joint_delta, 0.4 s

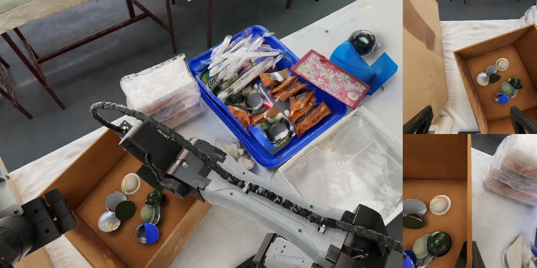R joints 27 78 66 -47 9 2, 315 -26 175, 52 8 -85, 35 -93 12, 5. L joints 13 77 98 -84 7 11, 273 197 302, 47 -2 -88, -1 -100 2, 93. Camera 60 7 795, 38 -22 -90, -51 -86 0

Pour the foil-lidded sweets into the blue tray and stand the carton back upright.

R485496599426478446495
